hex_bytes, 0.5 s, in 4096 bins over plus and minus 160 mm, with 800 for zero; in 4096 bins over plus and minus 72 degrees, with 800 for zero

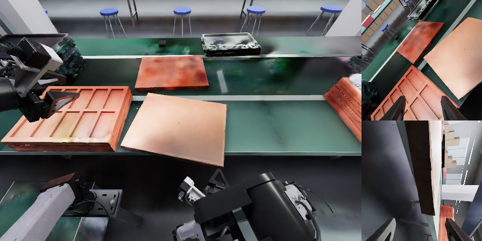R 116 538 163, 25 26 93, 18 -96 22, 67. L -273 223 277, 40 48 78, 62 48 -62, 49. Camera 551, -1 79 62, 100 1 0

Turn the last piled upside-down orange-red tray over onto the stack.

7B17A28567C58097B343786883B7D180882883E754
